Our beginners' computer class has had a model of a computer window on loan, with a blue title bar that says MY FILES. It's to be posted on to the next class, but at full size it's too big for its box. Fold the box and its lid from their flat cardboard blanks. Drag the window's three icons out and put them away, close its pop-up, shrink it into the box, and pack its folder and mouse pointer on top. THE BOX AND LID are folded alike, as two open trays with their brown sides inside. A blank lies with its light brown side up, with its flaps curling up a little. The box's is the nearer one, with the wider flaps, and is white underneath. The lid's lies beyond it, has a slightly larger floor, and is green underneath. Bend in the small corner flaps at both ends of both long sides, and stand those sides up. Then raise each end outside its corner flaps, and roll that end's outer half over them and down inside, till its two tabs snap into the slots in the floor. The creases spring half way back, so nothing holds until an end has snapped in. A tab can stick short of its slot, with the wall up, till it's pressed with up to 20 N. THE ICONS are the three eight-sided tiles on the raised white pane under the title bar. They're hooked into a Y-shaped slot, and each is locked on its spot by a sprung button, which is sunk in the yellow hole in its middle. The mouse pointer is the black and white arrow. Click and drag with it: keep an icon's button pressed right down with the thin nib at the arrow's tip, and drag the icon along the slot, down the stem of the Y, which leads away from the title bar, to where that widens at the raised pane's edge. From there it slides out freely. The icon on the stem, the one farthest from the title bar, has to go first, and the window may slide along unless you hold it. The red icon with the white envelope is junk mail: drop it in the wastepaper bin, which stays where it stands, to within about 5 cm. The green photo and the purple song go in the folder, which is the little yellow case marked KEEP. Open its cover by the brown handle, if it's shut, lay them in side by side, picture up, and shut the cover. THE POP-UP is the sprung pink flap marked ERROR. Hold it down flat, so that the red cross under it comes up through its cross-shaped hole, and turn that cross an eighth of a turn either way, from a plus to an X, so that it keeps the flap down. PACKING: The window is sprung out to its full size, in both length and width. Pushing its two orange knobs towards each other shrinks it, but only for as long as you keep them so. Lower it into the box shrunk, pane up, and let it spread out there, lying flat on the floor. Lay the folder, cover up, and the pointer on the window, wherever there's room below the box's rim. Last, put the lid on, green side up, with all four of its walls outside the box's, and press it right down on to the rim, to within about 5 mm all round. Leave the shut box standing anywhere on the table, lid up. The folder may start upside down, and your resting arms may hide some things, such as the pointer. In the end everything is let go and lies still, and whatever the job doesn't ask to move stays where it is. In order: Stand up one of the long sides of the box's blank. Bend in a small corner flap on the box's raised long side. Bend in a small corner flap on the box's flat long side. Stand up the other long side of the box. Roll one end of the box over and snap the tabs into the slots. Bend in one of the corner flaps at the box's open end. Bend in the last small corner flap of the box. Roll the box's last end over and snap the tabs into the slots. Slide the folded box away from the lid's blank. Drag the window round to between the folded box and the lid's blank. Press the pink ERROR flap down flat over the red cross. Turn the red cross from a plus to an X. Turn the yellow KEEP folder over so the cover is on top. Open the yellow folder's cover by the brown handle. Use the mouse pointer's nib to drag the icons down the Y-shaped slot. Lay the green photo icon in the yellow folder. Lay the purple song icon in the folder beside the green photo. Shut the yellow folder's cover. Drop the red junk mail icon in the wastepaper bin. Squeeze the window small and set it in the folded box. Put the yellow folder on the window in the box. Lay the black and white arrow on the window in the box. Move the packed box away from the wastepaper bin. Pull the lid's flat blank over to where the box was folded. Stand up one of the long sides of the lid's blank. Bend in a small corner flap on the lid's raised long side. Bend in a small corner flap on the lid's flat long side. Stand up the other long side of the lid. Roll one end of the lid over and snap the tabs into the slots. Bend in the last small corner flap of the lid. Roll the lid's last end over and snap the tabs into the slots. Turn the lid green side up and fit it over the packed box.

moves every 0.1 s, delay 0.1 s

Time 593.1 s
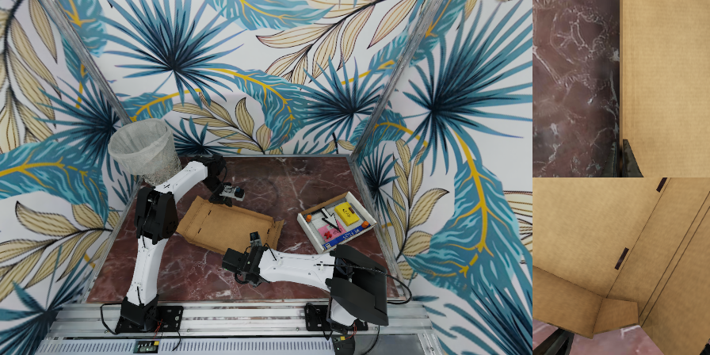C552 R500690298510594533597484516089 L464688360540590484469496405003

R491494508502501504500 L496502488495503502498
R491494508502501504500 L496502488495503502498
R491494508502501504500 L496502488495502502498
R491494508502501504500 L496502489496502502498
R493495507502501503500 L497502491497502501498
R494497505501501503500 L497502493497501501498
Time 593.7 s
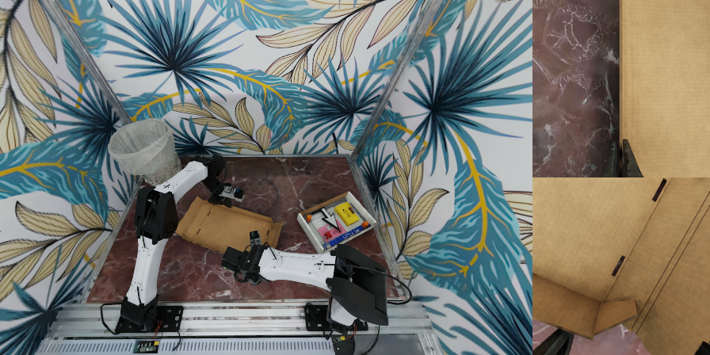C552 R500689299510594533598484515088 L464688359540590481468494405003

R495497504 L498502495
R495497504 L498503495
R495497504 L498502495
R495497504 L498502495
R494497504 L498502495
R495497504 L498502495
R495498503 L499502495
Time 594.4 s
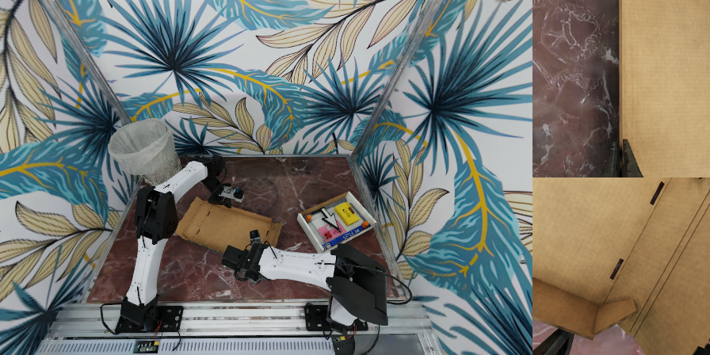C552 R500689300510594533598485515088 L463688358539590481468494405003

R495498503 L499502495
R495498503 L499502495
R495498503 L499502495
R492497505502493498500 L500501497499501500498
R489495508502486494500 L500499500500500500498
R487494511502480490500
R488494511502476488500 L502499499
R489494511500476486492 L503499501
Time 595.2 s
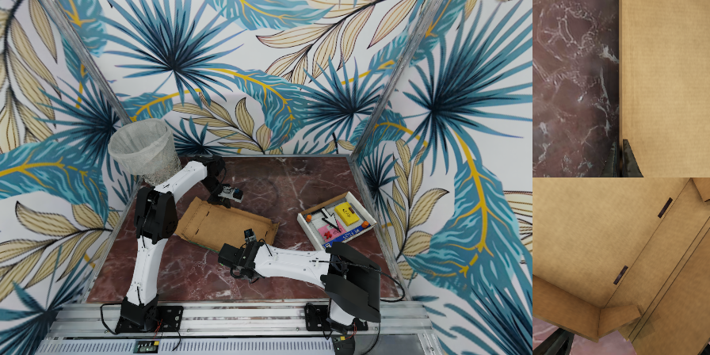C552 R497688301511594533594480526088 L462688358539590480467493406003

R489495509499476484492 L503499502
R489496509498476485493 L503499502
R490496508497476488500 L503499503
R490498507496474492500 L504499502
R490499506495473494500 L504499503
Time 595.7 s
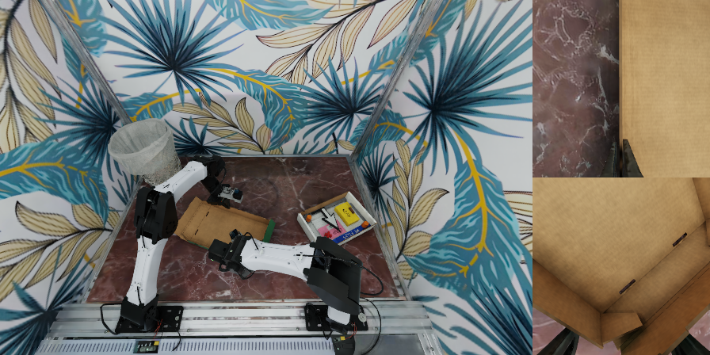C552 R494686304518593532579467552079 L462688358538590480467493406003

R490501503492473497500 L504499503
R490504501488474499500 L504499503
R491506498485475501500 L504499503
R492508495482475502500 L504499503
R493509492483478502504 L504499503
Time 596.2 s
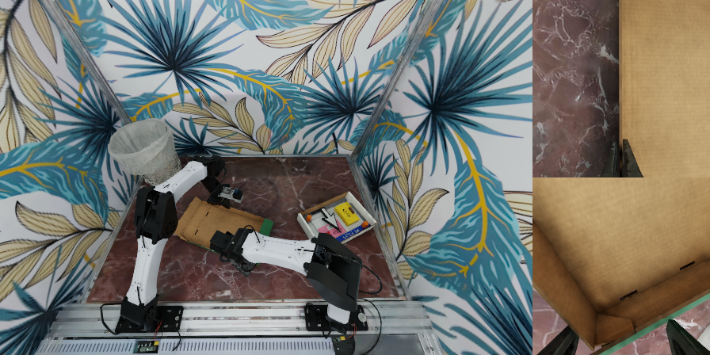C552 R493686307513596526560471575079 L462688358538590480467493406003

R494509489484481502500 L504499503
R495509487487487502500 L504499503
R495508486490491502500 L504499503
R495508485492494501500 L503499503
R495508485492495501500 L503499503
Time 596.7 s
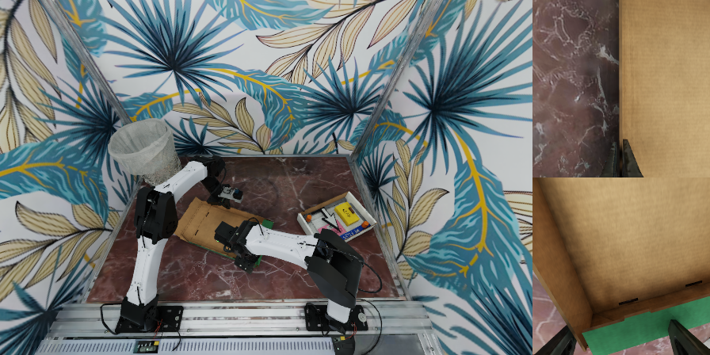C552 R492687308509598518549479585082 L462688357538590479467492406003

R500508483490486501500 L503499503
R504508481487477501500 L503499503
R508509479485470501505 L503499503
R512509476484466501505 L503499504
R514508475485463501500 L503499504
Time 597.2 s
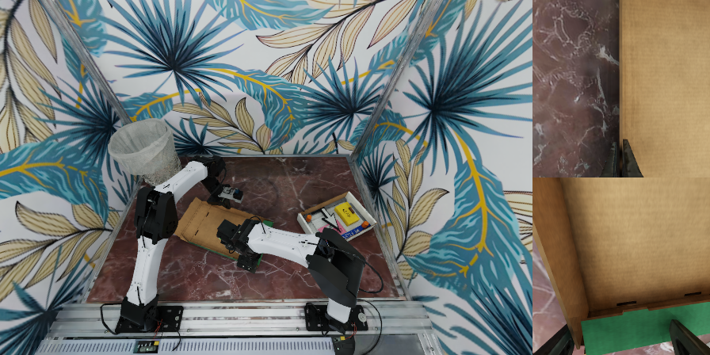C552 R493687309507599516533483593085 L462688357538590479467492406003

R516507476486462500500 L502499504
R516507477487461499500 L502498504
R517507478489461499500 L502499504
R518507479490461498500 L501499504
R519506479491460498500 L501499505
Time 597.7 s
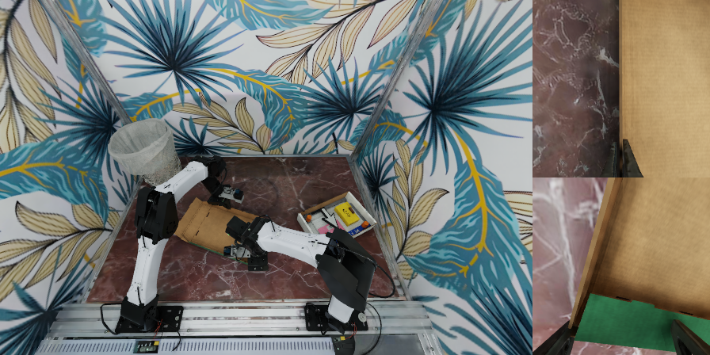C552 R497688309501599512493488599087 L463688357538590479468492406003

R519506480490460498500 L500499505
R518506481490460498500 L499499505
R517506482490461498500 L499499505
R517506482490461498500 L499499505
R516506483490460498500 L499499506
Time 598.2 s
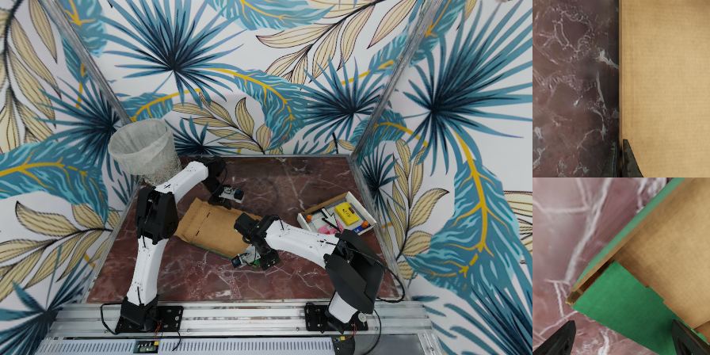C552 R501688312499599511452490587087 L463688357538590479468491406003

R515506484490460498500 L499499506
R509506488492460500476 L499499506
R503506491493460502476 L499499506
R500506492493461502468 L499499506
R499506493493462502480 L498499506
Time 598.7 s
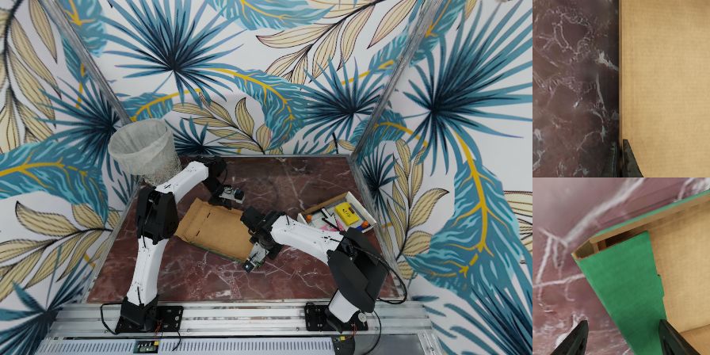C552 R501688317494599512420488559060 L464688357539590479467491406003

R498507490493473503484 L498499506
R497509487493482504494 L498500505
R495510486494490506492 L498500505
R494511486495494507495 L498499505
R494512486496497508493 L499500505
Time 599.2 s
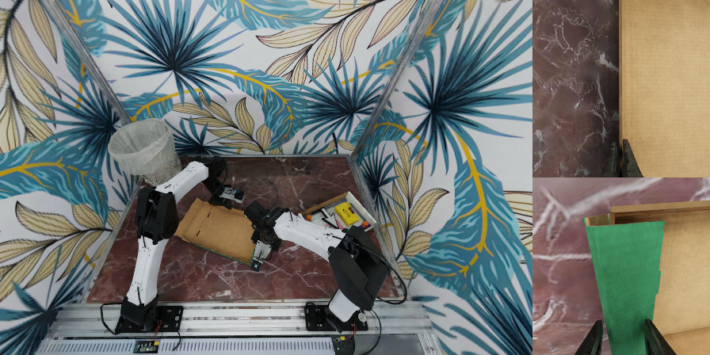C552 R499688321487598512409483539036 L464687357539590479467492406003

R493510487497498509495 L499500504
R495507485496498507500 L498500505
R496505484495497505500 L498499505
R497504483494497504500 L498499505
R497504483494497504500 L499500504
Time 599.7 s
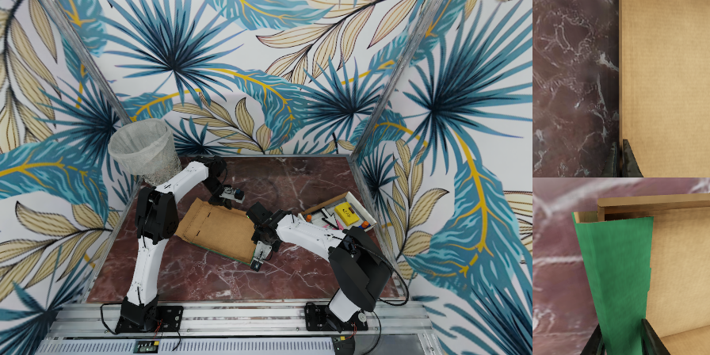C552 R498689322482597514410478538031 L464687357539590479467492406003

R497504483494497504500 L498499504
R497504483494497503500 L498499504
R497504483494497503500 L498500505
R497504483494497503500 L499500504
R497504483494497503500 L499499504
R497504483494497503500 L498499504
R497504483494497503500 L498500504
R497504483494497503500 L498500505
R498504484494497503500 L499499504
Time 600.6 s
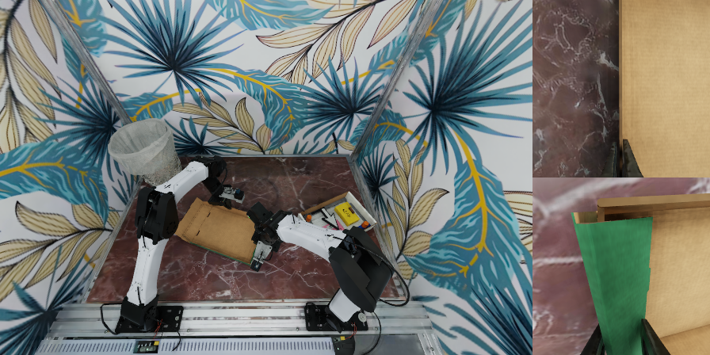C552 R498690321480597514411476538031 L464687357539590479467492406003

R498503486495497502500 L499499505
R499503487495498501500 L499499505
R499502488495498501500 L498499506
R499502488495498500500 L498500506
R500502488495498500500 L499499505
R500502488495498500500 L499499505
R500502488495498500500 L499499505
R500502488495498500500 L499500505
R500502488495498500500 L499499505
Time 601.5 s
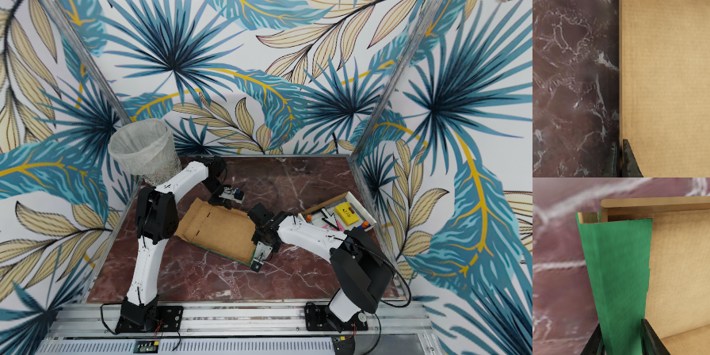C552 R498690321478597513411475538031 L464687357539590478466492406003

R500502489495498500500 L499500505
R501502490496498499500 L500500505
R502502491497498499500 L500500506
R502502492497499499500 L500500506502498500498
R503503492497499498500 L500500506502497500498
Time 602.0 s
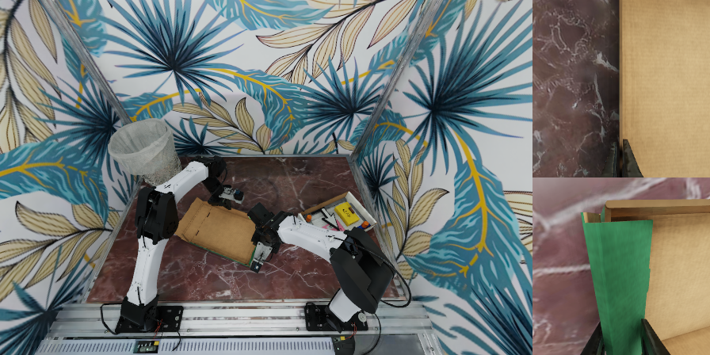C552 R497690320477597511411474538031 L464687356539590478465492406003

R503502492497499498500 L500500506502497500498
R503502492497499498500 L500500506502497500498
R503502493498499498500 L500500506502497500498
R503503493498499498500 L500500506502497500498
R503502493498499498500 L500499506502498500498
R503502493498499498500 L501499507502498500498
R503502494498499498500 L501499507503498500498
R503502493498499498500 L501499507503498500498
R503502494498499498500 L501499507503498500498
R503502494498499498500 L501499507503498500498
R503502494 L501499507503498500498
R503502494 L500498506
R503502494 L500498505
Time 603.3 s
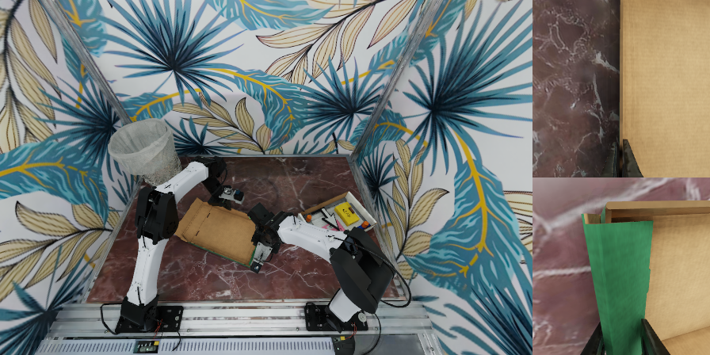C552 R497690320477597511411474538031 L464688356539589478466491406003

R503502494 L500498505
R503502494 L500497505
R503502494 L500498505
R503502495 L500497505
R503501495 L500497505
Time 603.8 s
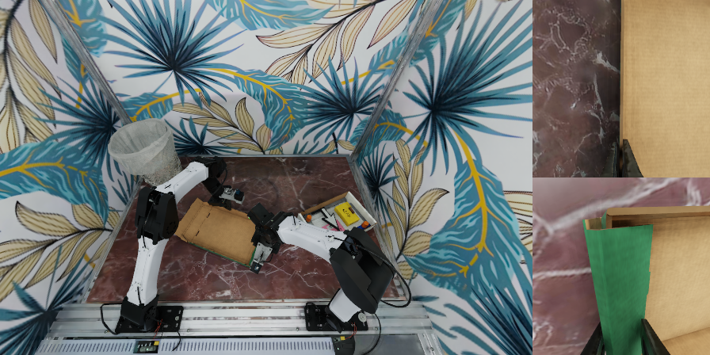C552 R497690319477597510411474538031 L464688356539589478467491406003

R503501495 L500497505
R502503496498499497500 L500498505502500500514
R501504496498500496500 L500497505502500500513
R500506497497500495492 L499497504502500500525
R498506500498501494492 L497497500501502501515
R499508503498502493493 L497481497500502501508
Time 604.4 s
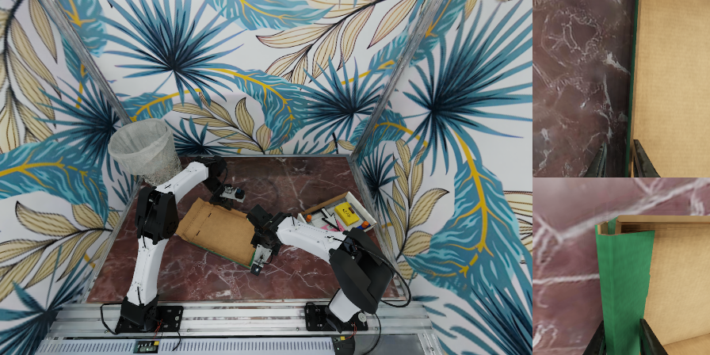C552 R497690317479597508410477537027 L465688358540590481469494405026

R499510504498502491495 L496464493499503501500
R500511504497503491493 L495450490499503501500
R500513505497503490495 L495444487498503502500
R501512505498503491494 L488457484496494503500
R501511506499502492500 L482471484494485503500
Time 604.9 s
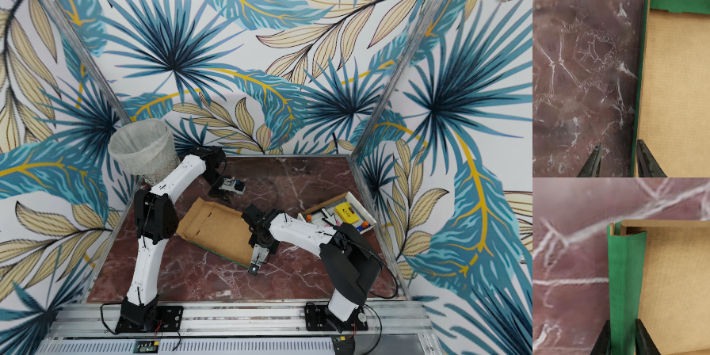C552 R497692316487599503408487538020 L466675362542590487471500404030

R501507507501502494495 L475488485493475504494
R501504508502502495500 L473494495496469504494
R501503509502502496495 L474495504499466503492
R500502510502502496500 L475494510502464504495
R499502511503502496500 L475495512502463504493
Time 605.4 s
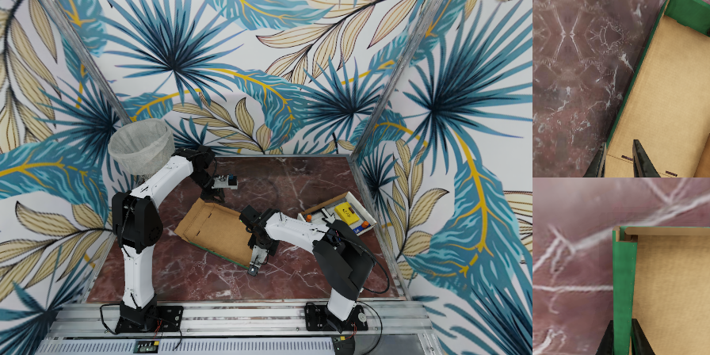C552 R498694315492600500408493538014 L458671358544590494505491401021

R499501511503502497500 L474496512502463505500
R499501511503501497500 L473497513502462505494
R500501511503501496500 L472497513502462506500
R500501511503501496495 L471498512501461506495
R500501511503501496495 L470497512501461506500
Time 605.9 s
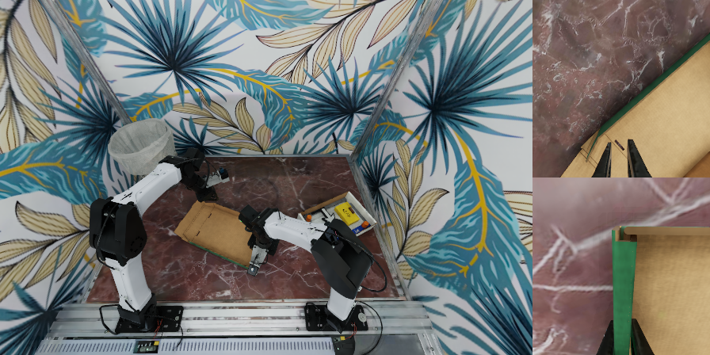C552 R498694315494600498408495538013 L451672361539591512551490414011

R500500512504501496495 L469497512501461506500
R499500512504500496500 L468497511500461507500
R499500512504500496492 L468497511500461507492
R499500513504500497492 L467498510500460506492
R499500513504501497492 L473498506500471506500
